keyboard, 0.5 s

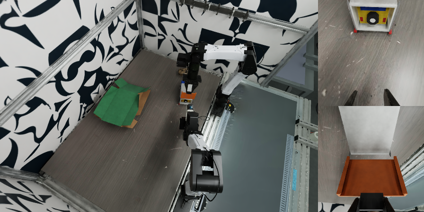R 184 775 555, -4 93 -36, 99 0 -10, 29. L 171 882 420, 3 69 73, 100 1 -5, 35. Camera 944, 0 87 50, 100 0 0

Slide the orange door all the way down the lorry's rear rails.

R> a2 f4 s1 x14
